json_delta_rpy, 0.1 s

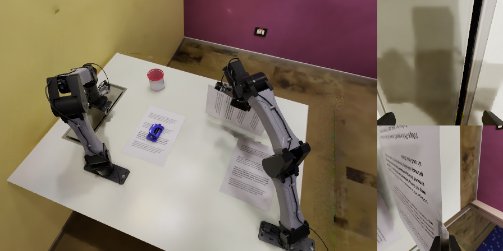R 410 -89 247, 62 -11 -78, 77 -10 63, 9. L 256 586 44, -4 12 -99, 2 -99 -12, 88. Camera -208 -71 916, 51 19 -84, 35 -94 1

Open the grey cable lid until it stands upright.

{"right": {"grip": 0.00}, "left": {"position": {"x": 0.5, "y": 2.0, "z": -1.8}, "grip": 0.97}}
